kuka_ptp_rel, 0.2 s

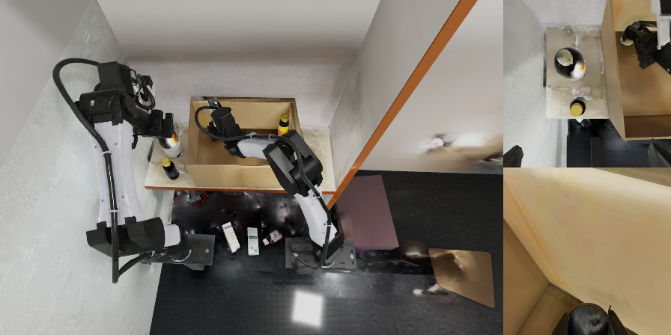R joints 43 127 82 13 11 6, 463 153 448, 75 43 -50, 50 -87 0, 26. L joints 13 76 98 -85 6 12, 268 274 674, 46 1 -89, -1 -100 -1, 92. Camera -154 -14 1269, 46 3 -89, 4 -100 -1

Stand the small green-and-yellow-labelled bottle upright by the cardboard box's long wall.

R: PTP_REL {A1 0.02, A2 -0.06, A3 -0.10, A4 0.38, A5 -0.03, A6 0.02}
R: GRIP(40.7)
